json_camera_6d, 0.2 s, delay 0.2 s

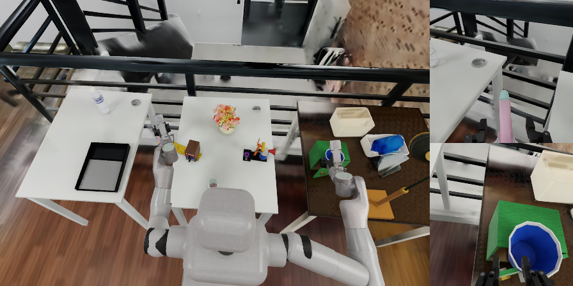R 556 81 1179, 19 -33 92, 97 -10 -24, 29. L -302 -94 1335, -36 -56 74, 92 -33 20, 51. Camera 1279, 0 -52 -85
{"right": {"position": [0.556, 0.081, 1.179], "rotation": [-0.174, -0.937, -0.302, 0.966, -0.102, -0.239], "gripper": 0.029}, "left": {"position": [-0.302, -0.094, 1.335], "rotation": [-0.132, -0.757, -0.639, 0.923, -0.329, 0.198], "gripper": 0.051}}

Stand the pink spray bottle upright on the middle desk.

{"right": {"position": [0.564, 0.085, 1.180], "rotation": [-0.172, -0.941, -0.290, 0.964, -0.100, -0.247], "gripper": 0.028}, "left": {"position": [-0.303, -0.094, 1.335], "rotation": [-0.132, -0.758, -0.639, 0.923, -0.329, 0.201], "gripper": 0.000}}
